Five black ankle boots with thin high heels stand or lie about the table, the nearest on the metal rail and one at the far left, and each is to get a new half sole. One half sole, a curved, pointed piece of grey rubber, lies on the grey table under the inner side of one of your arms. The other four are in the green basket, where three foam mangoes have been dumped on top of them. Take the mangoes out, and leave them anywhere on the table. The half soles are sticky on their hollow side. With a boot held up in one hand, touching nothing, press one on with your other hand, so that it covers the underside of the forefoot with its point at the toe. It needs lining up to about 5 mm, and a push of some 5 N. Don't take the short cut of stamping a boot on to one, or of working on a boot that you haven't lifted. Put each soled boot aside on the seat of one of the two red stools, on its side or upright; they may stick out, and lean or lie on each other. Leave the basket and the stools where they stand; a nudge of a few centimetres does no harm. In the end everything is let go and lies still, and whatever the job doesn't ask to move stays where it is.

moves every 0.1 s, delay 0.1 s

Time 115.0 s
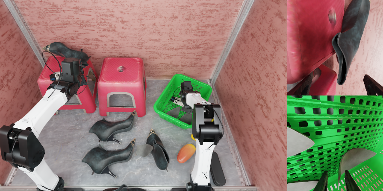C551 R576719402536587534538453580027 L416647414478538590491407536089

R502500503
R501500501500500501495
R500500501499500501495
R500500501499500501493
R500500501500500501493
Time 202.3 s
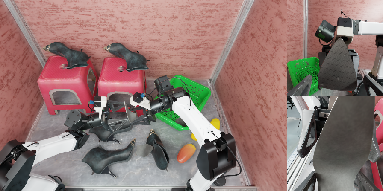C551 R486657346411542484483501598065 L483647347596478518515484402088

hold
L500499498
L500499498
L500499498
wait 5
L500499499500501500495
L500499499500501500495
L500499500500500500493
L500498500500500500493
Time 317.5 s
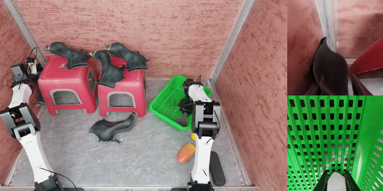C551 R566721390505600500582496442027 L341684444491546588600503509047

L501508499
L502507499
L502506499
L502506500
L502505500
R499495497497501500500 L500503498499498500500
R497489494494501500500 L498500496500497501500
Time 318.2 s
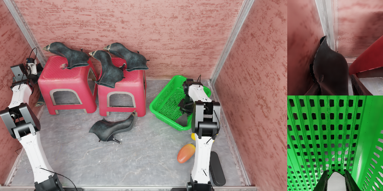C551 R566721390505600499582495442027 L341685444491547588600503509047

R496476497494501500500 L497497492500496502500
R495462500495501500500 L497488489501495503500
R494452507499501500500 L497478486502495503500
R492450509502501499500 L497470485503495504500
R486454504505501499500 L496462484505496504500
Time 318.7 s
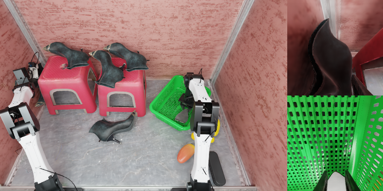C551 R566711394505600497581495442027 L341693440488552584599504512047

R481458500508501499500 L495457484506496505500
R477458491509501500500 L493453484507496506500
R475447488512502500500 L491449484509496507500
R474436486516503500500 L488447485510495508505
R472433487518503500500 L487445487511495509505
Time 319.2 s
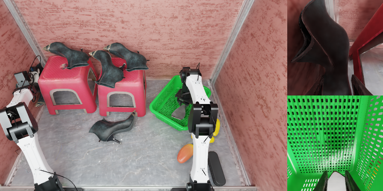C551 R558700392505600501581497442027 L344697433488559580599502513048

R465437481516504501500 L485448492512495510505
R458443477515505501500 L484453493511495510500
R452453468511506502500 L483458495510495509500
R449461461508507503500 L484464495508495508500
R450470455505508504500 L484467498507495508500
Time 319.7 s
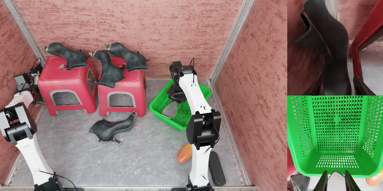C551 R542681383505599515581505441027 L344697430485557581599504515054

R452476453503508504500 L485469501506495508500
R455483449501509503500 L485468502506496508500
R457487447500509503500 L485469504507496507500
R461493444499509502500 L485468503507496507500
R464495443499510501500 L485468504507496507500
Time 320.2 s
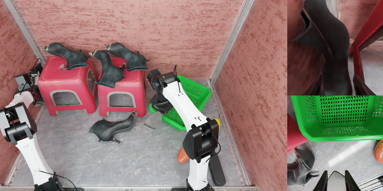C551 R520678364503599512578505438027 L343698430485557580599505516054

R467500443499510501500 L485468503507496507500
R469505443500510501500 L485468503507496507500
R472515448501509501500 L485468503507496507500
R471522456503508503500 L485468503507496507500
R476533471505505504500 L486469504507497507500
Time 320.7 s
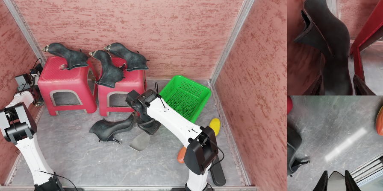C551 R506684340508600503576496435027 L343698430484557580599505516054

R481541482506503505500 L488470504507498506500
R489539492506502505500 L490473503506498505500
R492532499506502505500 L493476502506499504500
R493521504506501506500 L497480502505500502500
R495517504506501505500 L500483502504500501500
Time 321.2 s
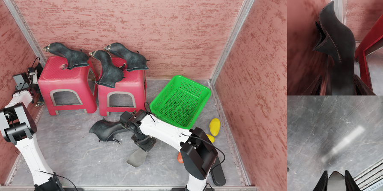C551 R503702330512599501575492434027 L340694430479554581598509519054

R497512502504500504500 L501489501
R499508500503500502500 L501496501
R498502501503500502500
R498500501503500502500 L502503500
R499499500503500502500 L502503500
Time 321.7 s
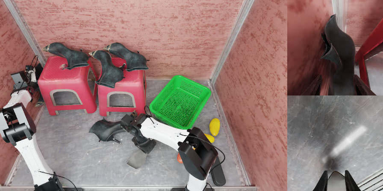C551 R503707330511599502575493434027 L339690431478551583598510520054

R499499500503500502500 L501503500
L501503500
R499497500503500502500 L502503500
R499496500 L501503500
R499495501 L501503500
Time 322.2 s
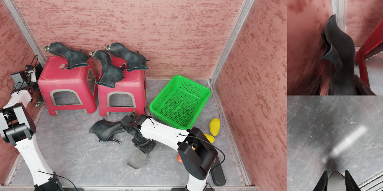C551 R503708330510599502575494434027 L339690431478551583598510519054

R499495501 L501503500
R500496501 L501503500
L501503500
L501503500
L501503500
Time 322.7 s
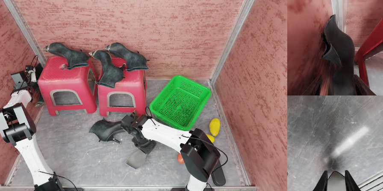C551 R503707330509600505575497434027 L340690431478551583598510519054

L501503500
L500503500
L501502500
L501502500
L501503500
L500503500
L500502500
L500502500
L500502500
L500502500
L500502500
L500502500
R498504502 L500503501
R495508504501500502500 L500504503
R495516504 L499506506
R495523504 L498509509499499500500
R495527504 L498514510
R495529504 L497518509497499500500
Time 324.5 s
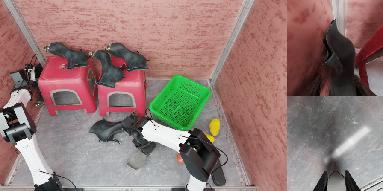C551 R503711330508600506575498434027 L339688433478550584598510519054

R496529503 L497518509496498500500
R497526501499500500500 L497517509496498500500
R497520501499500499500 L497515509497498500500
R498515501 L497515509497498499500
R498511500499500499526 L497515509497499499500
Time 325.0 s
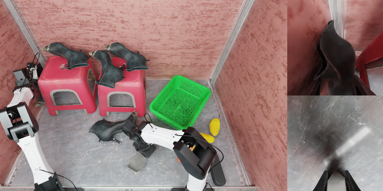C551 R503718330508600505575497434027 L339690438479551584598510519054

R499509500499501499526 L497515509497499499500
R498508500499501499515 L498515508497499500500
R498507500 L498514507497499500500
R499507500 L497513505
R499507500 L497512503
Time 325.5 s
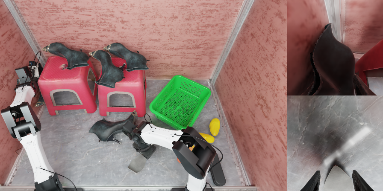C551 R503719330508600505575497433052 L339691442480551584598510518054

R499506500 L497512501
R498503500 L497512500
L497513500
L497512500
L497512500
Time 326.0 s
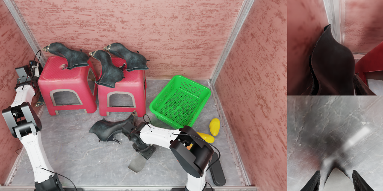C551 R503721330510599504574496433052 L339691443480551584598510518054

L497511499
L498508499
L499503499
hold
hold
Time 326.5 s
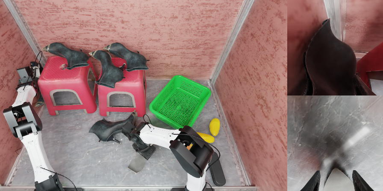C551 R503721330510599504574496433052 L339693443479552582598510519054

R505490497498500498500 L501502501
R510481492496500496500 L501504502
R508462493496498497500 L501504503
R506447494496496499500 L500503505500501499500
R482434518504489517500 L500501506
R462430540511482533500 L500501506501500500500
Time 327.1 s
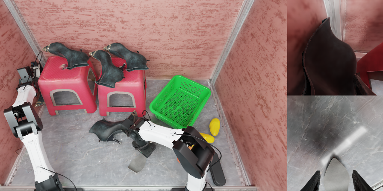C551 R502712330510599503576494435052 L339694443479553582598510518054

R461439558519479540508 L500502505
R463448570525477541508 L499502504
R471454572532475537509 L498502503
R476455572537474534505 L498502503
R485450567542473529507 L498502503502500500460
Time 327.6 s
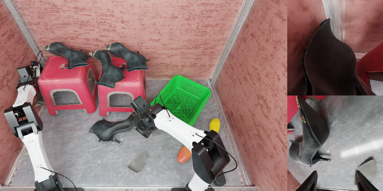C551 R493694353466591523579541453062 L339694444479553582598510518054

R490442566547474526505 L498502503502500500460
R498434561552475522507 L499503503501500500460
R504429555556477518500 L499502503501500500460
R512426546558479513507 L499502503501500500460
R516423539560480509500 L499502503
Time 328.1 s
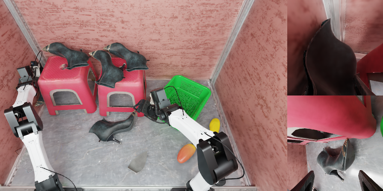C551 R496683375439563548571571497073 L339694444480553582598510518052

R521422530562482505506 L499502502
R525421522563483501500 L499502502
R527422512563485497507 L499502502
R529422504564487494505 L499502502
R529425495564489491505 L499502502
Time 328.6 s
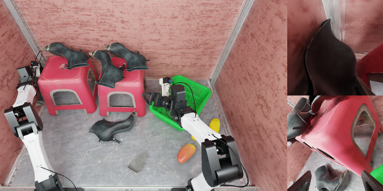C551 R508667387429528565566559546083 L339694444480553583598509518052

R530428488563491488500 L499502501
R529433480562493485500 L499502501
R529435475562494482500 L498502501
R528441468561496480500 L498502501
R527445464560497478500 L499502501
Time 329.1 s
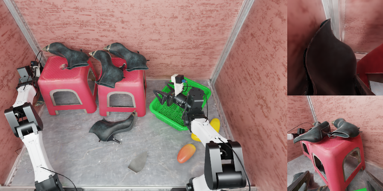C551 R523649386426495568567506574086 L339694444480553583598509518052

R524453460557499477500 L499502501
R522457459555501476500 L499502501
R518465462547502478500 L498502501
R515471466540502480500 L498502501
R510479473529502485500 L498502501
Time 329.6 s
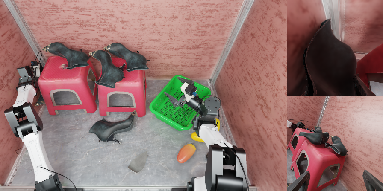C551 R533639377424479562563453561086 L339694444480553583598509518052

R508486479520502490500 L499502501
R504490484513501493500 L499502501
R502491487510501495500 L499502501
R501491488508501496500 L498502501
R501491489507501497500 L498502501
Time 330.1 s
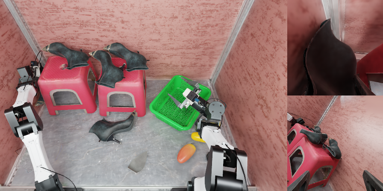C551 R535637374424477560560442555086 L339694444480553583598509518052

R501492490507501497500 L498502501
R501494491506500498500 L499502501
R501495493505500498500 L499502501
R501496495503500499500 L499502501
R500497497 L498502501
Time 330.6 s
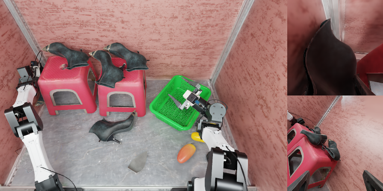C551 R535635372423476559559438552086 L339694444480553583598509517052

R500498498 L498502501
L498502501
R501502501 L499502501
R501502501 L499502501
R501501501 L498502501
L498502501
L498502501
L499500500
L499499499
L500497498
L500494497
L501492497
L501489496
L501486495
L501484494
L502484494
L502481494
L502478493
L503475492
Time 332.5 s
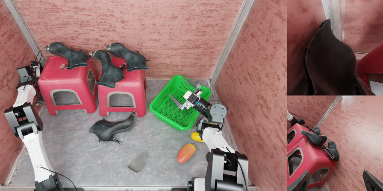C551 R535635371423475559559438551086 L339694444480553583598509517052

L503475492
L503472491
L503469490
L504467489
L505466489
L505464488
L505462486
L505459485
L505459485
L506457484
L505454484
L506451483
L505451485
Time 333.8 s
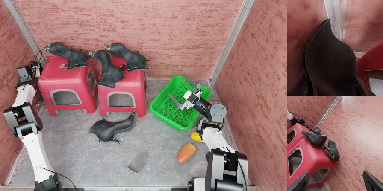C551 R535635371423475559559438551086 L340694442480555581598509519052

L505449485503501502490
L504446486504501502490
L504443486504501502490
L503444487505501502490
L503441487505501503490
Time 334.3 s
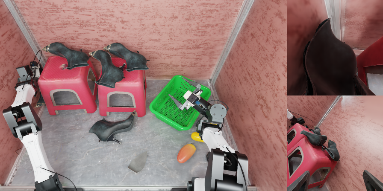C551 R535635371423475559559438551086 L340694441480557579598508519052

L502438487506501503490
L502438488507501503490
L501437489507501504490
L501436490508501504490
L501436491509502504490
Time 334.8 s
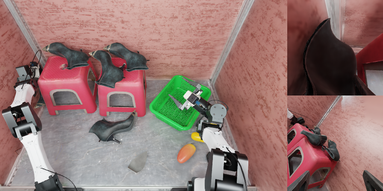C551 R535635371423475559559438551086 L341693439480559578598507519052

L501435491509502504490
L501436492509502504490
L502436492509502504490
L502436493509502504490
L503436493509502504490
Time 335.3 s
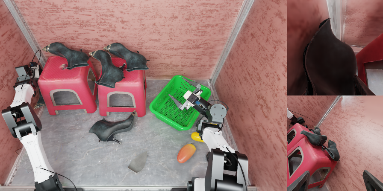C551 R535635371423475559559438551086 L340693439480560578598507519052

L502437494509502505490
L502445496509502505490
L503459497507502503490
L503476499504501502490
L502492501
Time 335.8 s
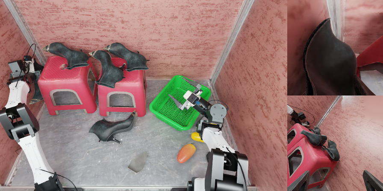C551 R535635371423475559559438551086 L341676437480552583598509518052

L500503501
L500505501
L500505501
L500504501
L500502502
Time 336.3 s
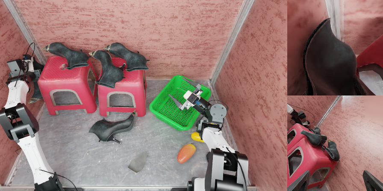C551 R535635371423475559559438551086 L341677437480553583598509518052

L500502502
L500502502
L499502502
L499502501
L499502501
L499502501
L499502501
L499502501
L500503501
L500498496501501500490
L500494491
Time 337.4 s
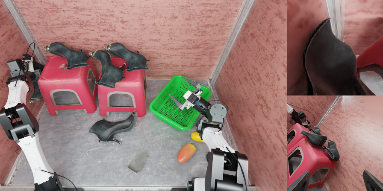C551 R535635371423475559559438551086 L340676437479552583598510519052

L502489478
L503477466
L501459458504502502490
L500446458508502503490
L500449459509502504490
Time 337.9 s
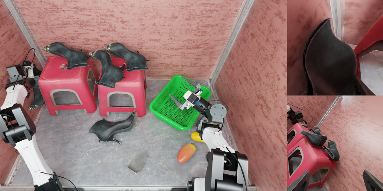C551 R535635371423475559559438551086 L341679425480557580598509519052

L502462458507503503490
L503476456504503501490
L504485455502503500490
L504486455502503500490
L505484455503503501490
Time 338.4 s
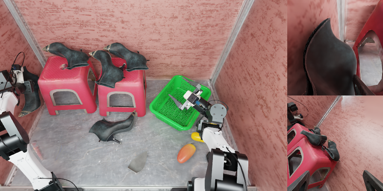C551 R535635371423475559559438551086 L340673408479555581598509519052

L507482455504503501490
L509482455504503501490
L510485456503503501490
L511488456502504500490
L514499449497503499490
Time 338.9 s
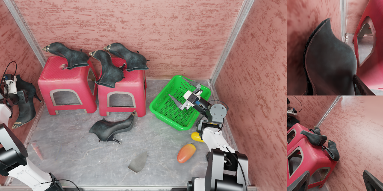C551 R535635371423475559559438551086 L341671391478554582598509520052

L517508441491502498490
L531516438485509497490
L544522438481516496490
L555524447482525495490
L564526454483532494490
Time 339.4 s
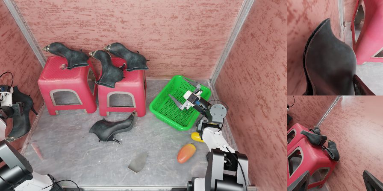C551 R535635371423475559559438551086 L346672371481561577598514513052

L566522465487536494490
L567517471491538493490
L566510477496539492490
L565503481500540492490
L562496487505540492490
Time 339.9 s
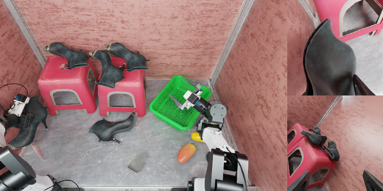C551 R535635371423475559559438551086 L364677362510571570595514472052

L560490491509540491490
L555486497514538491490
L553484500517537490490
L547484505520535491490
L542483509524533491490
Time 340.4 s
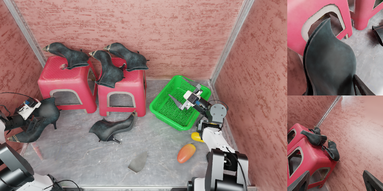C551 R535635371423475559559438551086 L378676361539563568574522437052

L532492516525528492490
L523500520525524493490
L517510514517516492490
L515519504508510490490
L517519495501506488490
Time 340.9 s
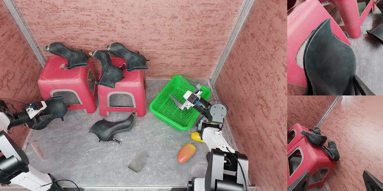C551 R535635371423475559559438551086 L382679370557548567553542426052

L518517492498504486490
L518511491498504486490
L518507490497503485490
L517502490497503486490
L517499490497503486490
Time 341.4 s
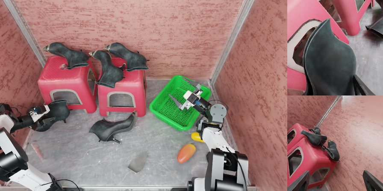C551 R535635371423475559559438551086 L383685370558547567551542425052

L517498491497503486490
L517498491497503485490
L517498491497503485490
L517498490497503485490
L516498490497503487490
L514497491497502489490
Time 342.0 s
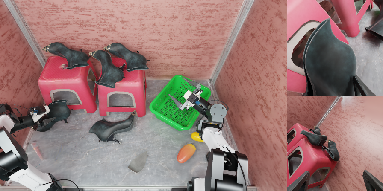C551 R535635371423475559559438551086 L384686369561544566552540425052

L511497493498501491490
L507498495498501494490
L504498497498500497490
L501498499
hold
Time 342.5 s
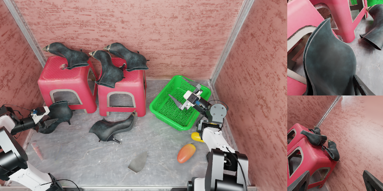C551 R535635371423475559559438551086 L387685367565541564554535423052

hold
L499499501
L499499501
L499499501
L499499501
L498499501
L498499501
L499499501
L498499501
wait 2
L498501501502500501490
L498503502503500502490
L498507501504500501490
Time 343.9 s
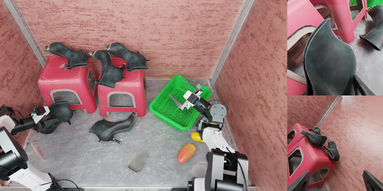C551 R535635371423475559559438551086 L387685367565541564554534423052

L499512500503500501490
L500518497
L501520496
L501520497500501498490
L501520497499500497490
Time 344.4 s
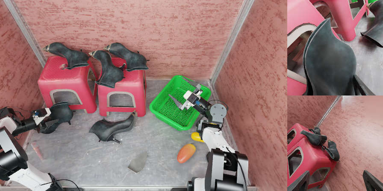C551 R535635371423475559559438551086 L387688368564541565553538424052

L502518497499500497490
L503516496499500497490
L502512497499501497490
L501510497499501497490
L501509497499500497514
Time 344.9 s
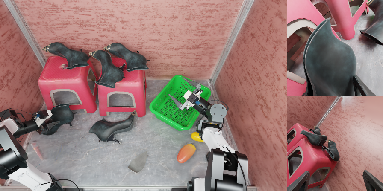C551 R535635371423475559559438551086 L387691368564541565553538424052

L501507497499500497508
L502506497499500497506
L501508496
L501509496
L500510496497500499500
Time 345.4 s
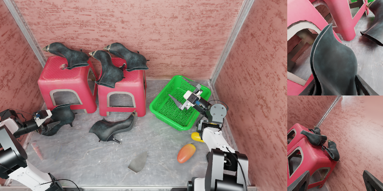C551 R535635371423475559559438551086 L387691368565538565553539425059

L500509497
L500507498498500499532
L501505498498500499532
L501503498498500500517
L500502499
